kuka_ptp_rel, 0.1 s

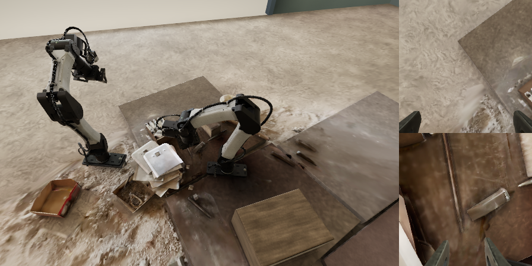R joints 85 74 48 -62 22 60, 80 -124 96, 38 0 -93, 39 -91 16, 38. L joints 14 77 98 -85 5 11, 268 370 310, 45 2 -89, 3 -100 0, 94. Camera -529 -233 887, 65 6 -75, 10 -99 0

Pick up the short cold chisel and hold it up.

R: PTP_REL {A1 -2.85, A2 0.59, A3 0.15, A4 -0.07, A5 -1.36, A6 4.87}
R: GRIP(38.3)
